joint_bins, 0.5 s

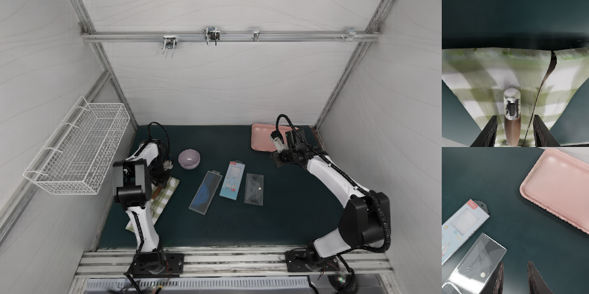R joints 13 88 70 -34 -7 -10, 399 -196 171, 56 25 -79, 42 -91 1, 25. L joints 5 117 85 -70 -6 25, 328 349 39, -22 8 -97, -35 -94 0, 38. Camera -125 60 886, 63 -1 -77, -1 -100 0

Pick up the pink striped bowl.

128 127 128 128 128 128 71 131 133 177 117 133 129 109
